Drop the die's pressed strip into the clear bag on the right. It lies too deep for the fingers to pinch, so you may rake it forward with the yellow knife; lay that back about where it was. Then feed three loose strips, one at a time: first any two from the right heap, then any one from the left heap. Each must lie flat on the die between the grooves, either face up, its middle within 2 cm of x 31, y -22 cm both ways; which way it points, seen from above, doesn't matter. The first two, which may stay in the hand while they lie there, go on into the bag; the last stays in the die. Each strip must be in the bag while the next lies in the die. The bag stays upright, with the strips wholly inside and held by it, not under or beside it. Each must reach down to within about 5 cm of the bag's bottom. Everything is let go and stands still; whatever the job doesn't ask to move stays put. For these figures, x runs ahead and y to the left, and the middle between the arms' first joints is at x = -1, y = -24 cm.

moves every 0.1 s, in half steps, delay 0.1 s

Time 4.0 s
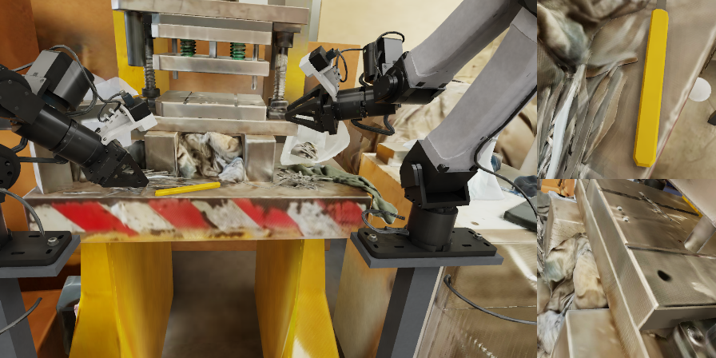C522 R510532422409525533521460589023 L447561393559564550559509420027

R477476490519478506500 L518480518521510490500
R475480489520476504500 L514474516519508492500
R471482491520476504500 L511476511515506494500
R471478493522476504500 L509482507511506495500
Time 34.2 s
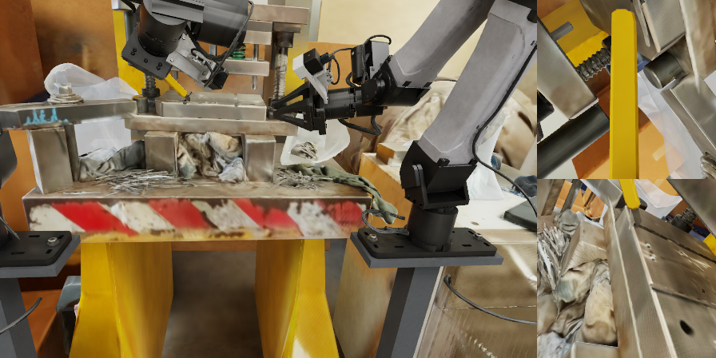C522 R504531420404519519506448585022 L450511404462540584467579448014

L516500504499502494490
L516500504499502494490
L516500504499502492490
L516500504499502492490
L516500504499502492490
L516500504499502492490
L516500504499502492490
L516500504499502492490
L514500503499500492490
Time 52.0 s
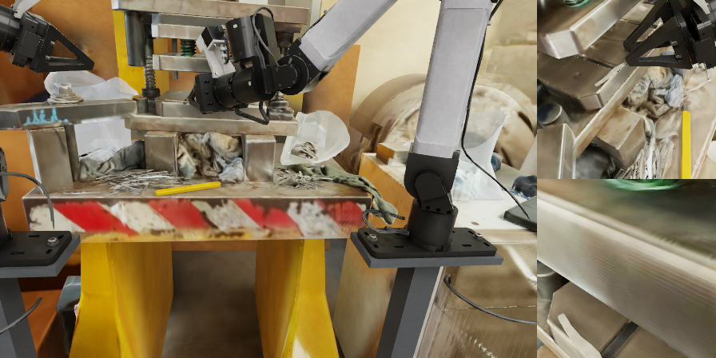C522 R464529426433528569572500569027 L429512392567538563563516424028

R504538500495500491500
R498522498498500496500
R492506495500498500500
R492506495
R494508499
R496508500
R496508502
R496508502
R496508500
R494508499
R496508500
R496508502
R496508502
R496508500
R496508500
R496508500
R496514502498500498500
R496520502498500496500
R496522502
R496522502
R496522502
R496522502497500494474
R496522502497500494474
R496520500497500494491
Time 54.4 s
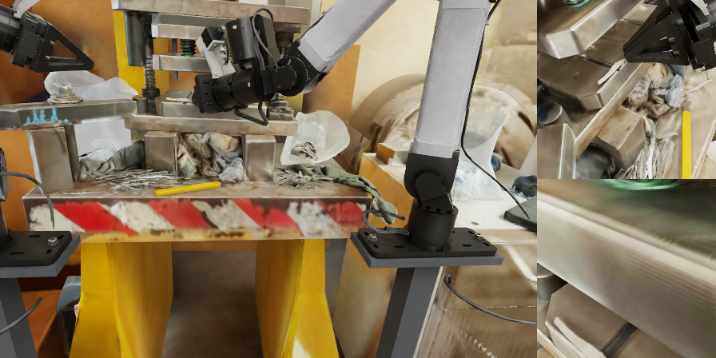C522 R464529425433527569572500569005 L429512392567538563563516424028

R502520504497502494500
R502520504497500494500
R502520504497500494500
R504512502498500496500
R504504500
R504504500
R504506502
R504506502
R504504500
R504506500
R504506502
R504504502
R504504502
R504506502
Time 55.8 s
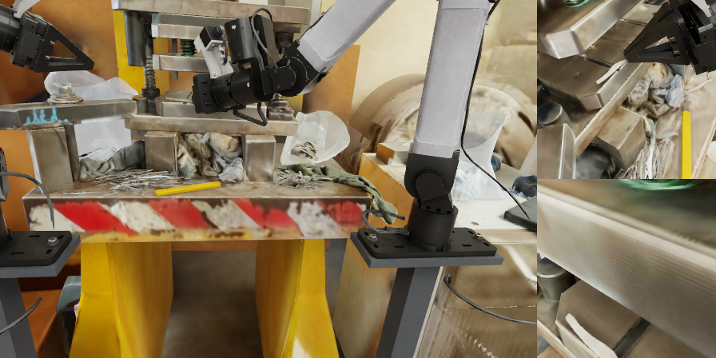C522 R463529425433527569571500570000 L429512392567538563563516424028

R504506500
R504502500
hold
hold
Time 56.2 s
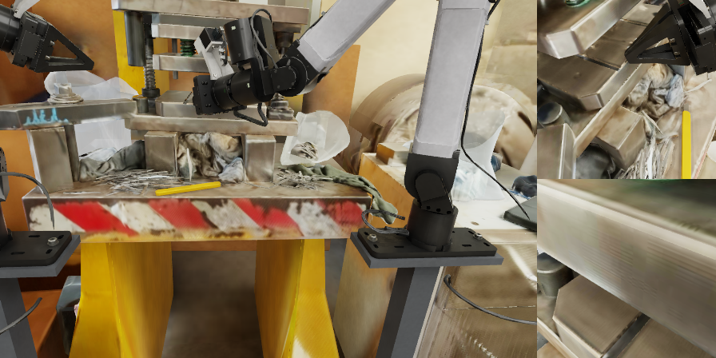C522 R464530425433528569572500570000 L429512392567538563563516424028

hold
hold
hold
R517506476496502496514
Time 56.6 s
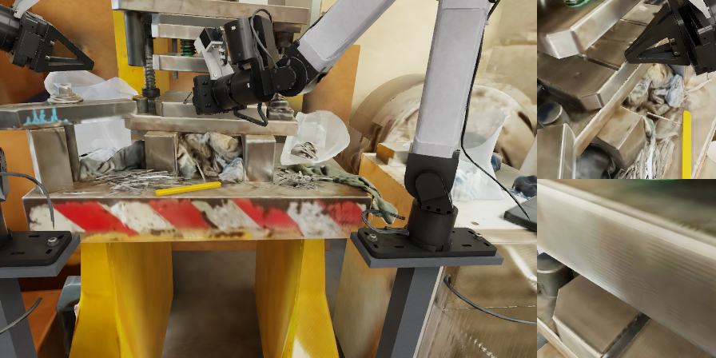C522 R464530425433528569572500570000 L429512392567538563563516424028

R533512451495504491509
R540518446493506491505
R543526438491508491505
R539526436489510493508
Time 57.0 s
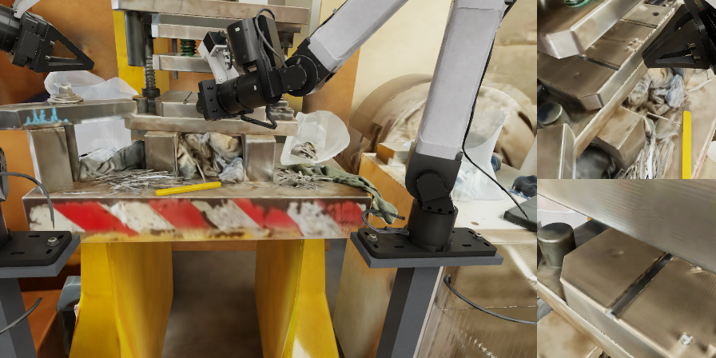C522 R468532419435533569572498569010 L429512392567538563563516424028

R534522447490510495505
R533536457488512495507
R532554465485516494507
R532568463483516492500
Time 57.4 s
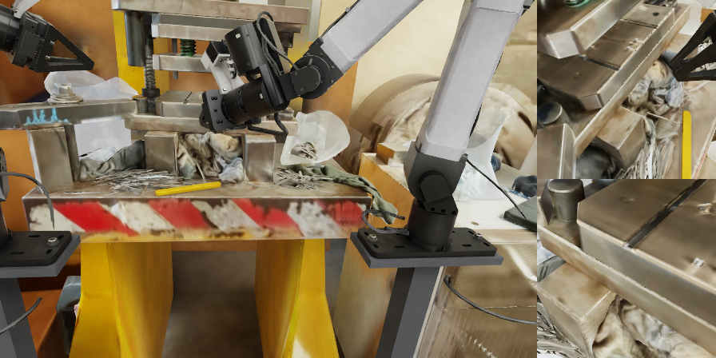C522 R472537411439540569574498567020 L429512392567538563563516424028

R526570467483516492500
R523570474485516494500
R520570480485514492500
R518556484488510495500
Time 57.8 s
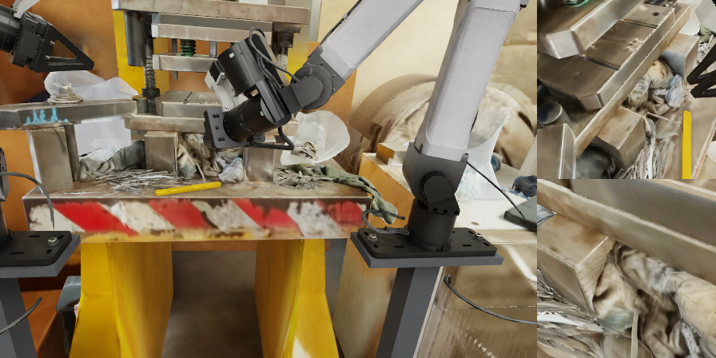C522 R475546406445548568578501562022 L429512392567538563563516424028

R511546489492508497500
R505540492494506499500
R503540492496504498500
R501534492
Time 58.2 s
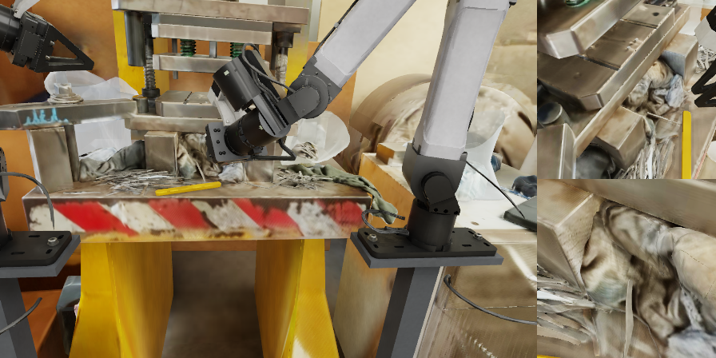C522 R477552405449553568581502559022 L429512392567538563563516424028

R499526494500502504500
R495522493499502506500
R492520495499504506500
R492512495499502506500
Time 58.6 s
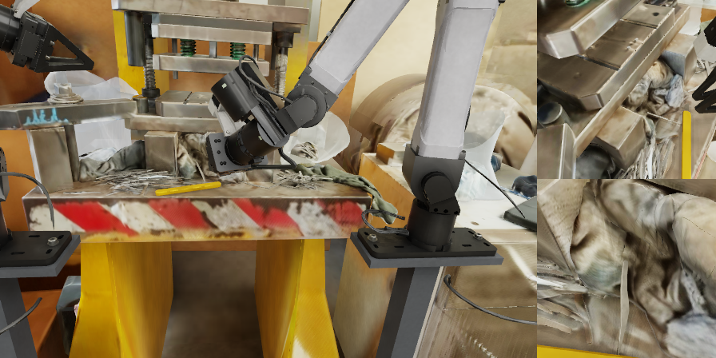C522 R477556405450554567581502559022 L429512392567538563563516424028

R492506495501502506500
R490498495501500506500
R490498495501500506500
R492500495
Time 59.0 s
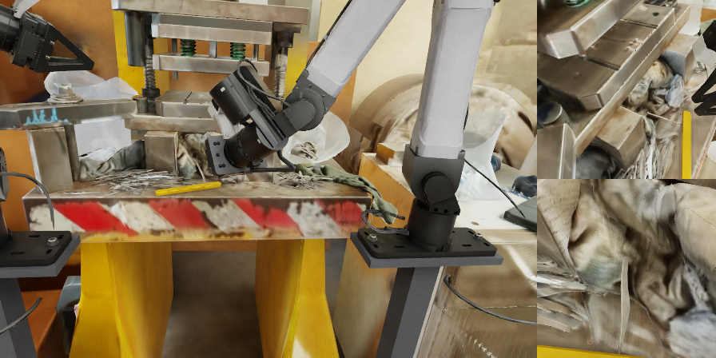C522 R477558405450555567582503558022 L429512392567538563563516424028

R492500495
R492500495
R492500495
R492500495
R494502495
R498502498
hold
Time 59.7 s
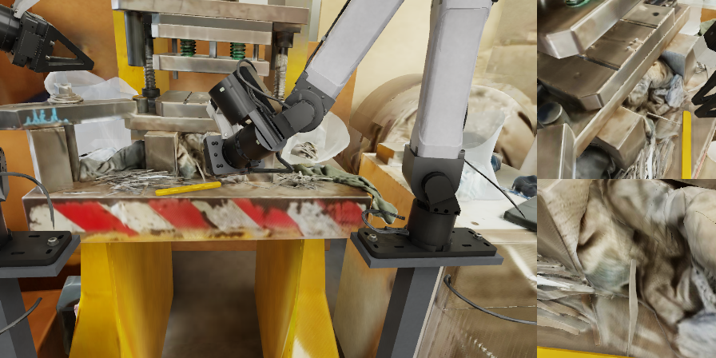C522 R476557405449554567581504558022 L429512392567538563563516424028

hold
hold
hold
hold
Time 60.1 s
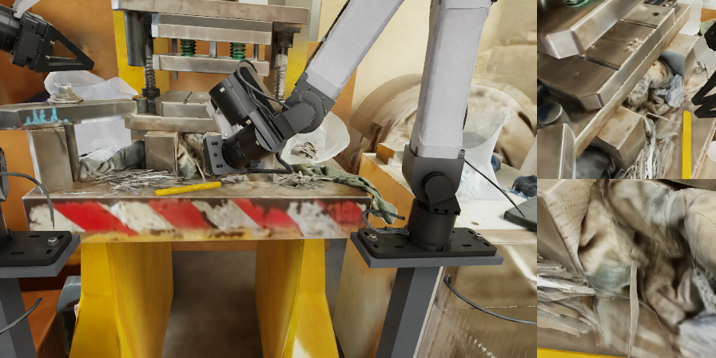C522 R476557405449553568581505558022 L429512392567538563563516424028

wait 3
R482506518500504500500
R466512537500508500500
R464506536500508502500
R461498542502510504500
R465496543502510504500
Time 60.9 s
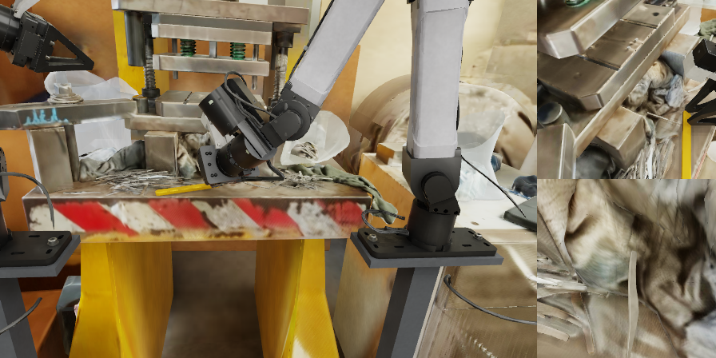C522 R474563406453556568582501557022 L429512392567538563563516424028

R470502539500510502500
R476504536500508500500
R481502530500508500500
R483500526500506500500
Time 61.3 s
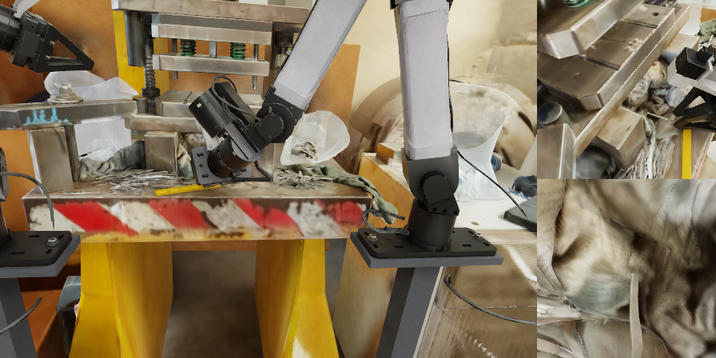C522 R471565411456556570585500553022 L429512392567538563563516424028

R485502525
R488502523500506500500
R485502525
R488500521
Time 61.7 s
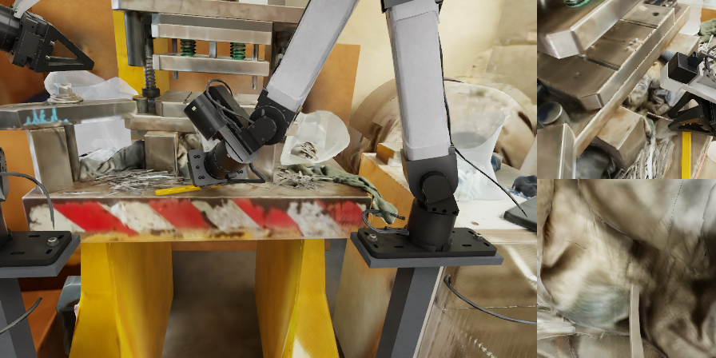C522 R470566413457557571586500552022 L429512392567538563563516424028

R492500515
R499502508498502498500
R504504504498500496500
R504504502
R504504502
R506504503
R506504505
R506504505
R506504505
R505504507
R507504507
R506504505
R504506502
R504504502
R504504502
R504504502
R506504503
R506504503
R504504502
R504504502
R504506502
R505506509
R504506515498504498500
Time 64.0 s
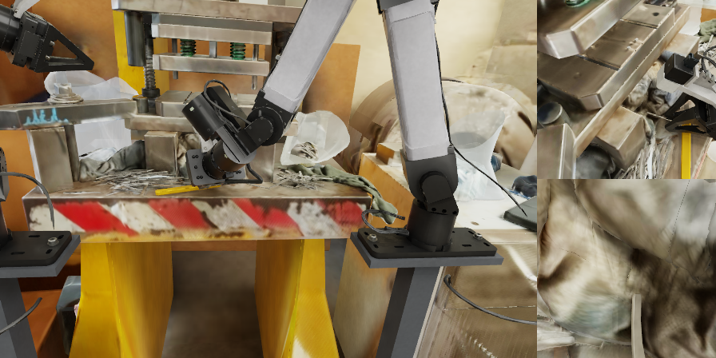C522 R469567414458556571586500551022 L429512392567538563563516424028

R504506519500506498500
R504506517
R502506516
R505504511500502498500
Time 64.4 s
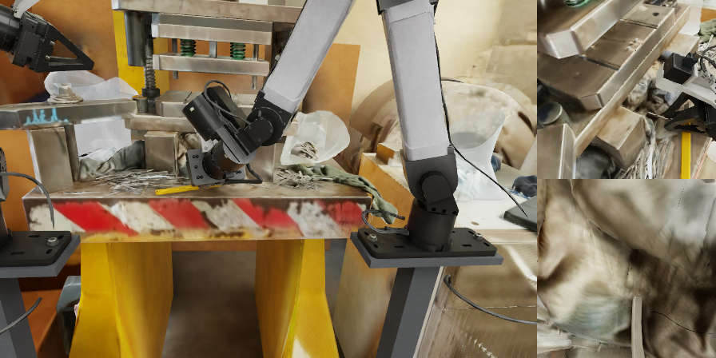C522 R469567414458556571586500551022 L429512392567538563563516424028

R504504504
R504504504
R506504505
R506504505
R506504505
R506504505
R506504505
R506504505
R504504504
R504504504
R504504504
R504504504
R504504504
R504504504
R504504504
R504504504
R504504502
R504502502
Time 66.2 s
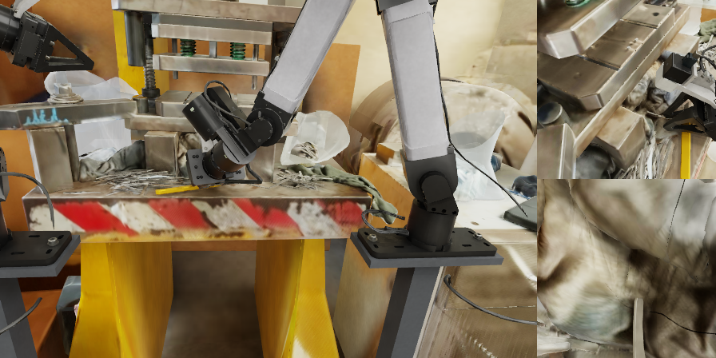C522 R469567414458556572587501550022 L429512392567538563563516424028

R504502502
R504502500
R504502500
R504502500
R504502500498500498478
R504502500498500498478
R500502498498498498494
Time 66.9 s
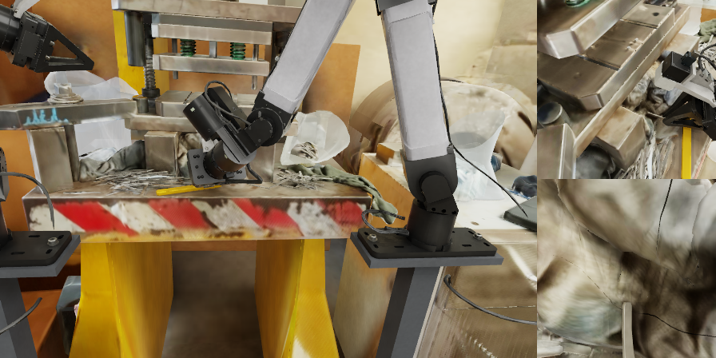C522 R470567415459556572587500549007 L429512392567538563563516424028

R497502492498496498495
R497502492498496498495
R497502492498496498495
R497502492
R497502492
R497502492
R497502492
R497502492
R497502492
R497502492
R497502494
R498502496
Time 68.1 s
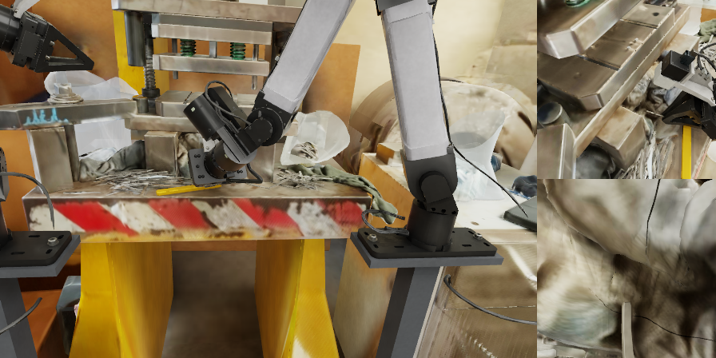C522 R470567416460556573587500549006 L429512392567538563563516424028

R498502496
R498502496
R498502496
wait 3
R492474495500498502495
R487448493501500506495
R512436481502500504495
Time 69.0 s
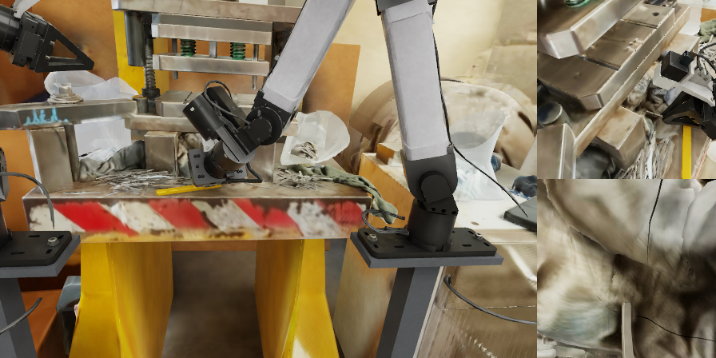C522 R470567416460556572587500549006 L429512392567538563563516424028

R537426472504502504495
R543422472505504509495
R561414470507506509495
R574408470505506509495
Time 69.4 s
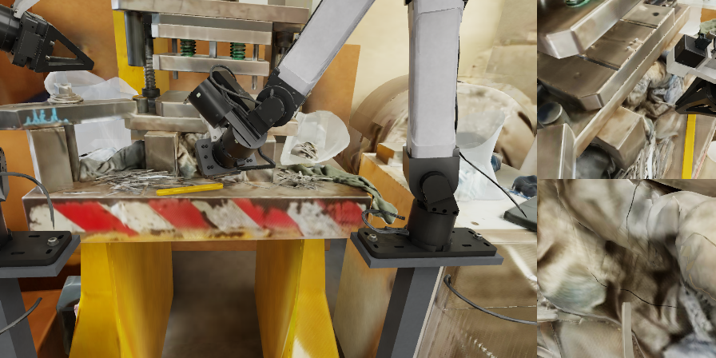C522 R476561411462559571586495550006 L429512392567538563563516424028

R585412479501508510495
R585420493499510512495
R578444502497510510495
R582460509496510504495
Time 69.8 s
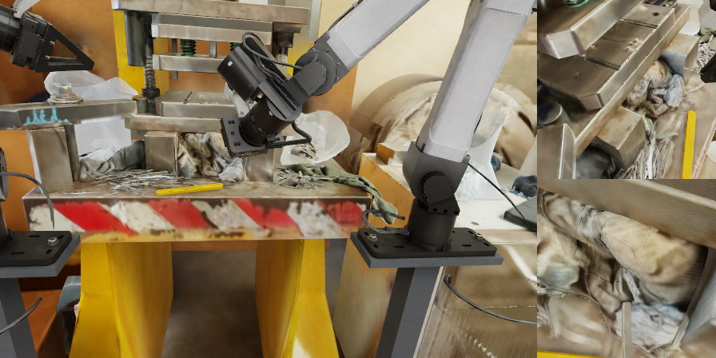C522 R486549407461559571587497550006 L429512392567538563563516424028

R583464513496508502495
R581460513496506502495
R579456512496504504495
R575456512496504504495
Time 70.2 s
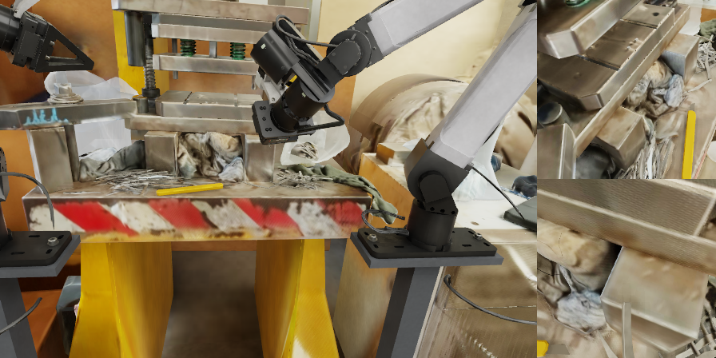C522 R502543410467561572590497544006 L429512392567538563563516424028

R575458510496502504495
R585450515496502504495
R594436524495504506495
R580446539492502503495
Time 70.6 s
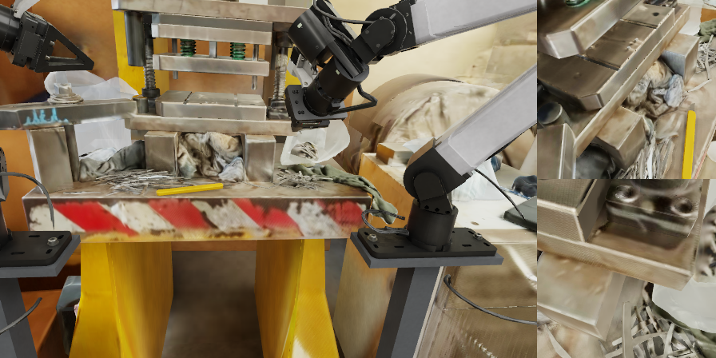C522 R517537414473564572593497537006 L429512392567538563563516424028

R557456548490498503495
R533470552488492501495
R506474561491486505495
R484476575497484508495
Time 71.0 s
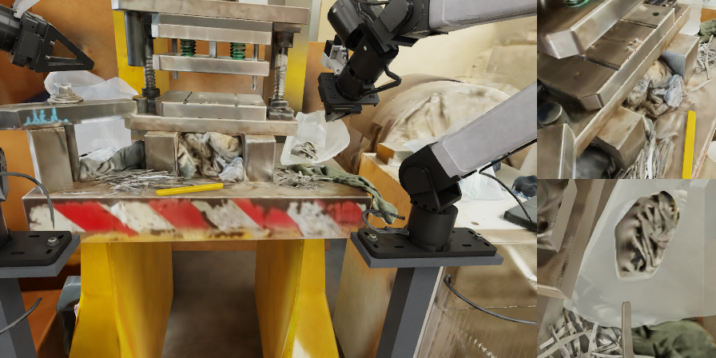C522 R533534422483572568596497527006 L429512392567538563563516424028

R474470590503484512495
R468458579510486515495
R466456589514488516495
R468464597515490514495
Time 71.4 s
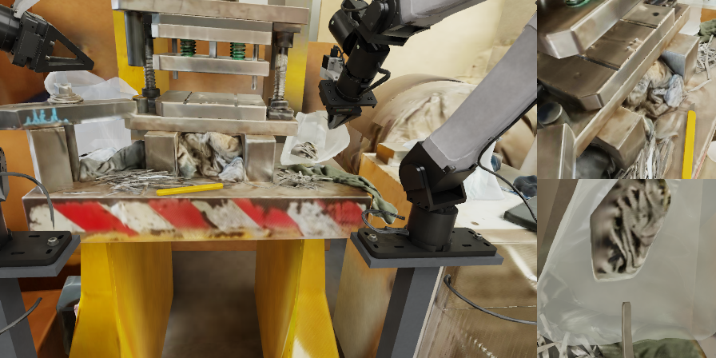C522 R536539430487581557596496528006 L429512392567538563563516424028

R471476600511494511495
R474492594511496511495
R473494584515496512495
R474494578519496512495
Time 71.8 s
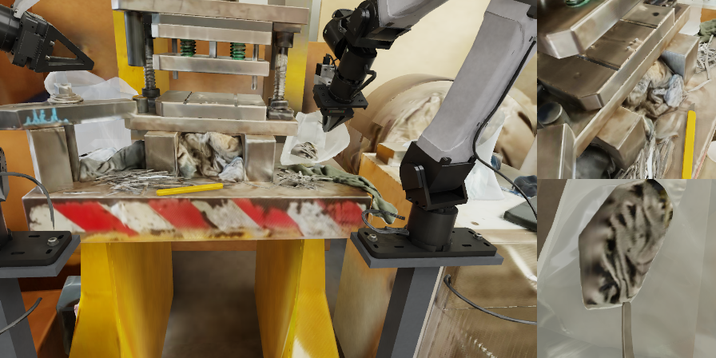C522 R535544440488585550596497529006 L429512392567538563563516424028

R473480568521496514495
R473474564525496515495
R472472559525496515495
R474478556525496515495
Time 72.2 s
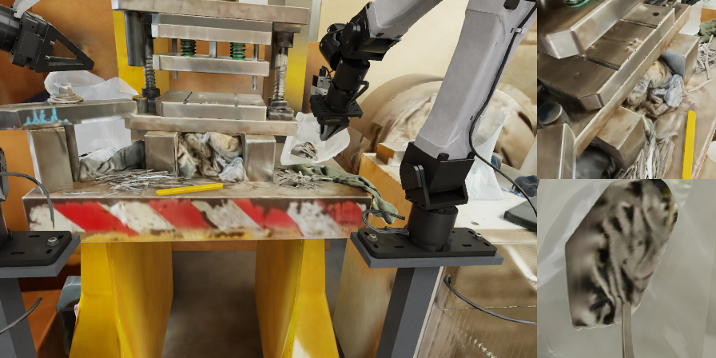C522 R535550443488587548596497529006 L429512392567538563563516424028

R474480552523496512495
R477482548523498512495
R479484542521498512495
R480488538519498512495
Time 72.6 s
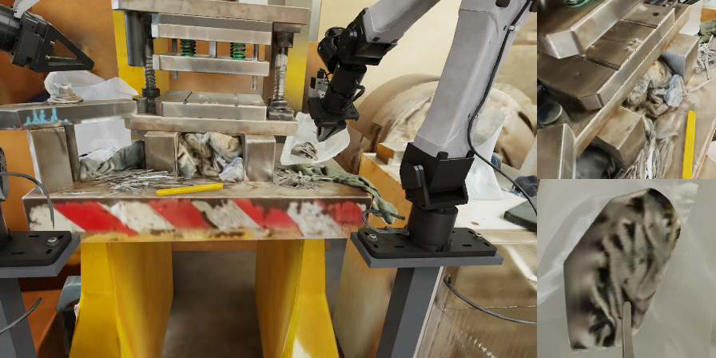C522 R533551446487586550596498529006 L429512392567538563563516424028

R482492536517498510495
R484494533517498510495
R485490529517498510495
R485484527517498510495
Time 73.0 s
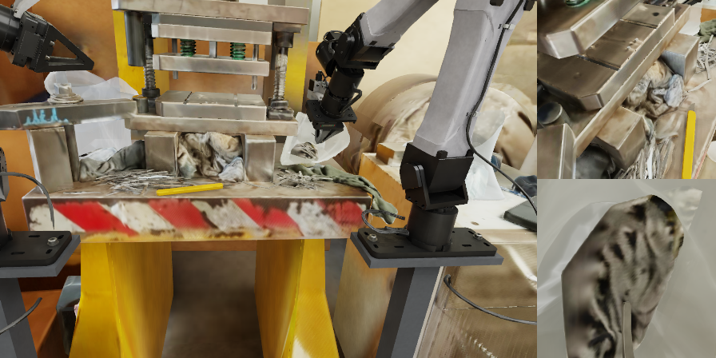C522 R533553448487585550596498529006 L429512392567538563563516424028

R485480529517498510495
R485478529517498510495
R485480527517498510495
R485480527515498510495
R485480527515498510495
R485480527515498510495
R485478527515498510495
R485478527515498510495
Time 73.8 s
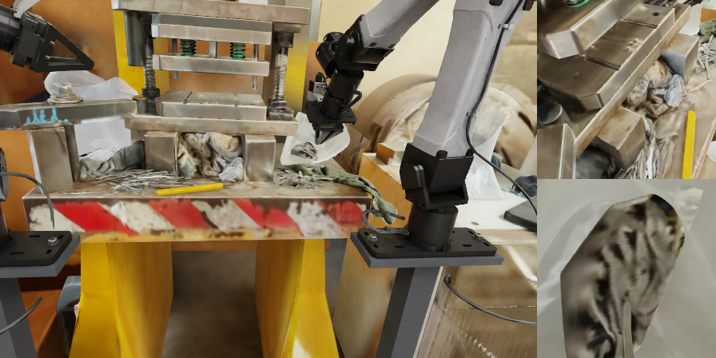C522 R533553448487585551596498529006 L429512392567538563563516424028

R487480525515498510495
R487480525515498510495
R488480523515498510495
R486482521513498507495
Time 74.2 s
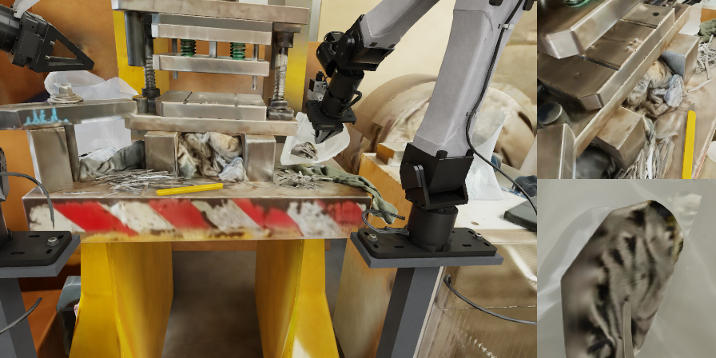C522 R533553449486585552596498528006 L429512392567538563563516424028

R488482519513498507495
R488482519513498507495
R488484519513498507495
R488482519513498507495
R488482519513498507495
R488482519513498507495
R488484519513498507495
R488484519513498507495
R488484517511498507495
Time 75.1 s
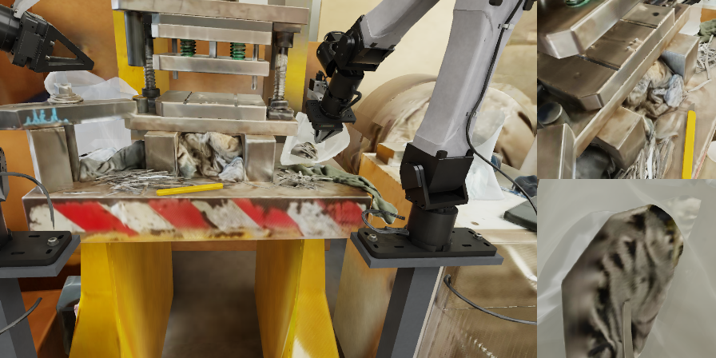C522 R533553449486584552596498528006 L429512392567538563563516424028

R488484517511498507495
R488484515509498507495
R490484515509498507495
R490484515510498505495
R490484515510498505495
R490484515510498505495
R490484515510498505495
R490484515510498505495
R490484515510498505495
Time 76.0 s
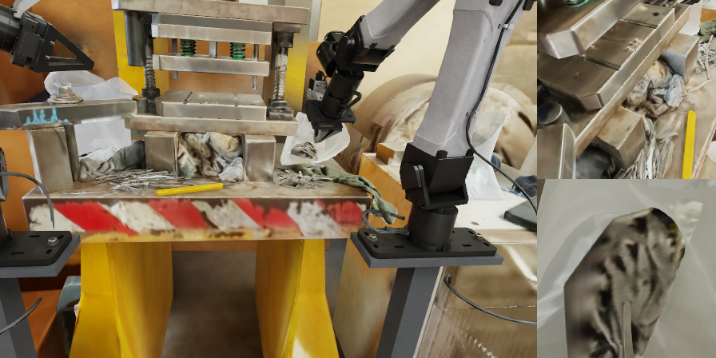C522 R532553450485584553596499529006 L429512392567538563563516424028

R493486513510498505495
R493488511508498505495
R495492506506498503495
R498494504
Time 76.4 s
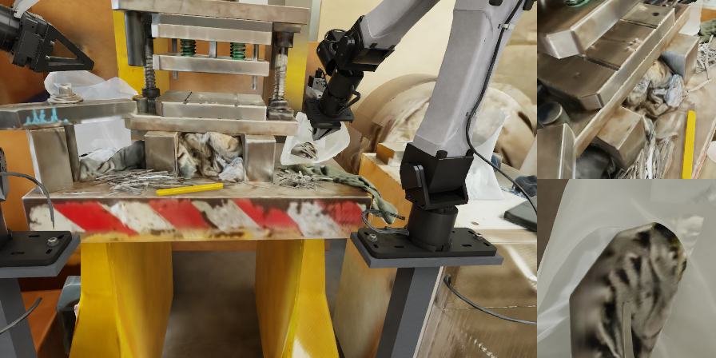C522 R531552451484582555596500529006 L429512392567538563563516424028

R500496502
R500496500
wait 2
R500496500502500502514
R500496500502500502513
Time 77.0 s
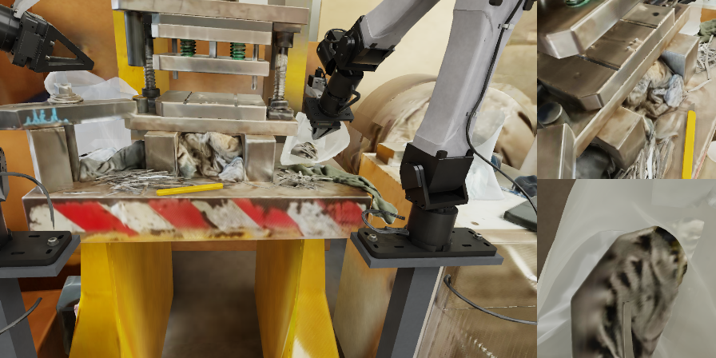C522 R531551451483581556595499530006 L429512392567538563563516424028

R500496500502500502510
hold
hold
R502496500
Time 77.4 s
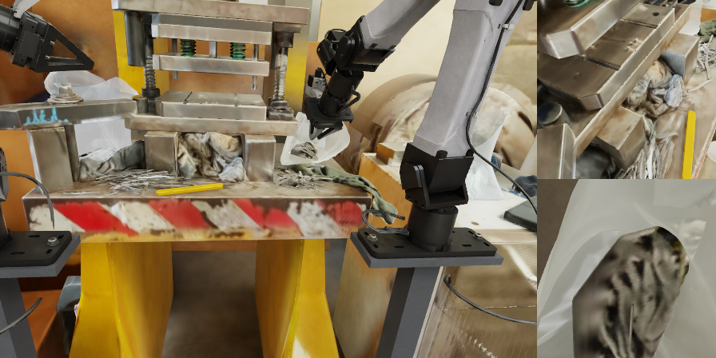C522 R531551451483581556595500530018 L429512392567538563563516424028

R507472473500490500500
R514450445500480500500
R516430427502470500500
R515428419502462500500
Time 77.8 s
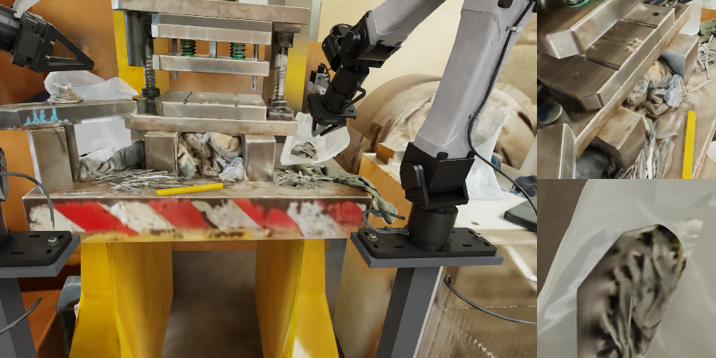C522 R532546449479580557594500534018 L429512392567538563563516424028

R511460417500456498500
R507490416496450498500
R505512418496448498500
R500516426498444498500
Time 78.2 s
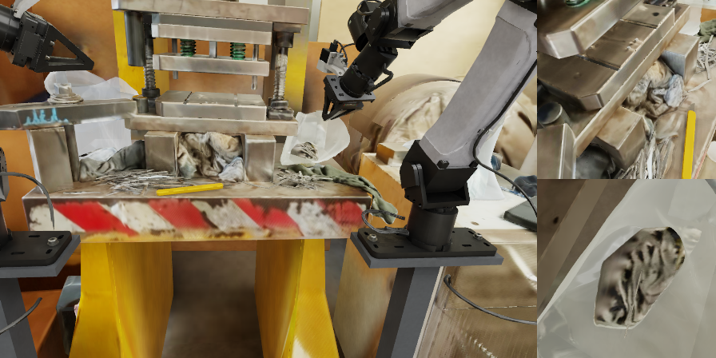C522 R535537440468576557586498551018 L429512392567538563563516424028

R495516429502442500500
R493512433504442502500
R493512431506442503500
R491510431506440505500
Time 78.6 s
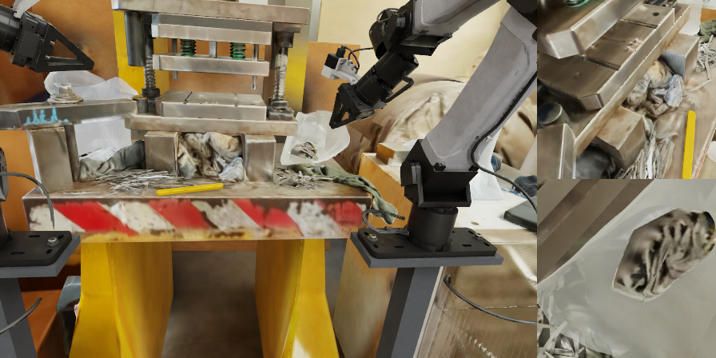C522 R538539432456575550572496569018 L429512392567538563563516424028

R489518430503440506500
R487526430501440506500
R485536434501440506500
R486542438503440506500
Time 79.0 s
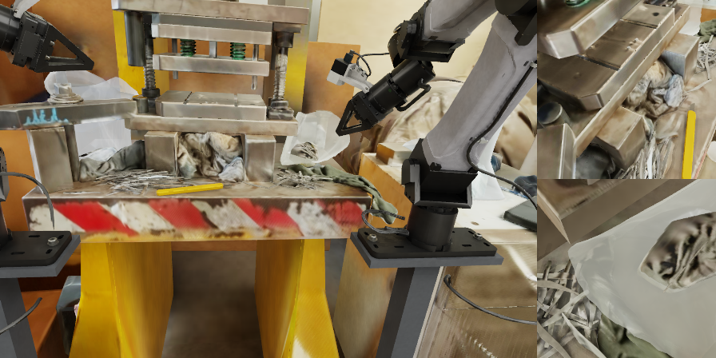C522 R539542426445572542553491584018 L429512392567538563563516424028

R487554448505442507500
R487556456507446507500
R484546464505454509500
R485534472505462509500
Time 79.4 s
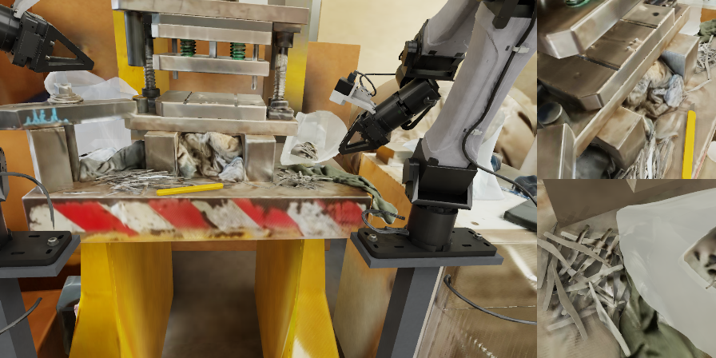C522 R540551421437571530531488594018 L429512392567538563563516424028

R486526478505470509500
R486524480503476508500
R486522480499480508500
R488518481497484508500
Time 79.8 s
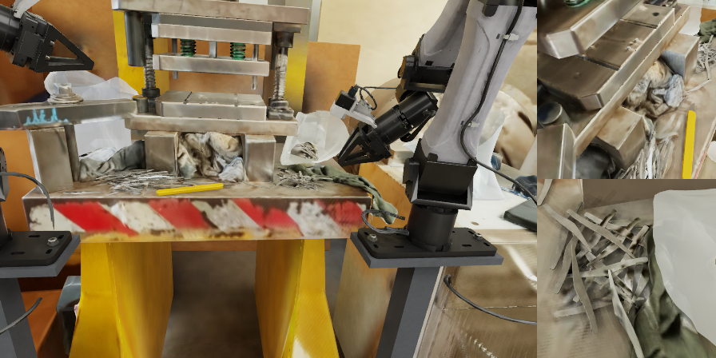C522 R540555420433570525519484597018 L429512392567538563563516424028

R490516481495486510500
R490516479495488510500
R488518479493488509500
R486512478493490509500
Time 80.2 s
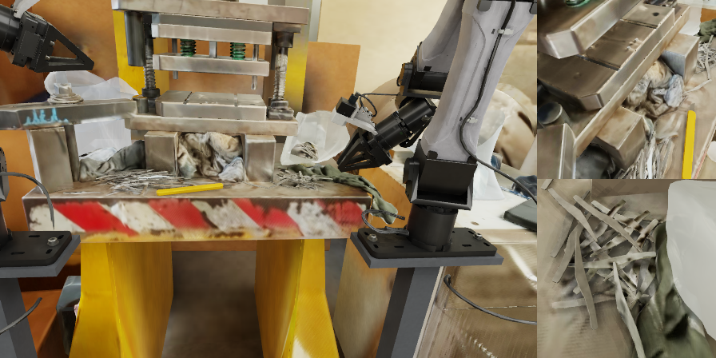C522 R540559420432570522512481597018 L429512392567538563563516424028

R486506480491494509500
R486502480491496509500
R486500478489498511500
R486500478489498511500
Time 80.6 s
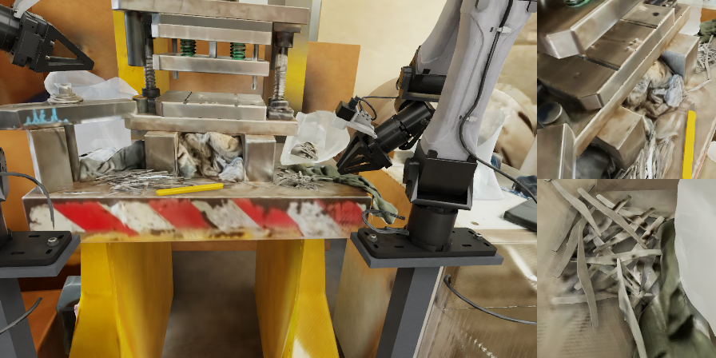C522 R540560420432570521509479597018 L429512392567538563563516424028

R486500478487498511500
R488500479487498511500
R488500479487498511500
R488500479487498511500
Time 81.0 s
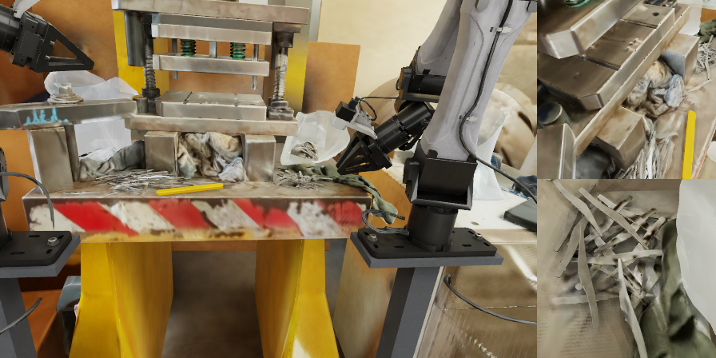C522 R540560420432570521509479597018 L429512392567538563563516424028

R486498478487498511500
R486498478487500511500
R486498478487500511500
R486498478487500511500
R486498478487500511500
R482504476489494505500
R479508474492490501500
R475510469492488501500
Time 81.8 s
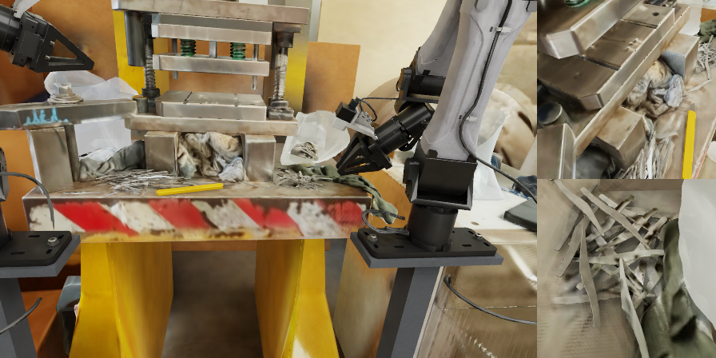C522 R540560420431570521508479597018 L429512392567538563563516424028

R471508467490486501500
R470504477488486503500
R471500487486486503500
R473506491482488502500
